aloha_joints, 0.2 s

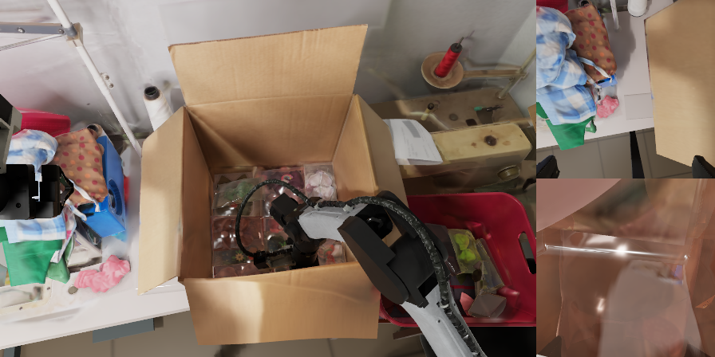R joints 40 147 88 -41 -13 -55, 265 -42 46, -28 6 -96, 96 8 -27, 81. L joints 13 78 99 -83 5 11, 280 356 505, 48 1 -88, 1 -100 -1, 93. Camera 57 29 965, 46 1 -89, 0 -100 -1
[0.225, 1.356, 1.725, -1.453, 0.095, 0.186, 1.00, 0.692, 2.568, 1.529, -0.716, -0.229, -0.967, 0.87]

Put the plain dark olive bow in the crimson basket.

[0.225, 1.356, 1.725, -1.453, 0.095, 0.186, 1.00, 0.692, 2.568, 1.527, -0.712, -0.229, -0.967, 0.86]
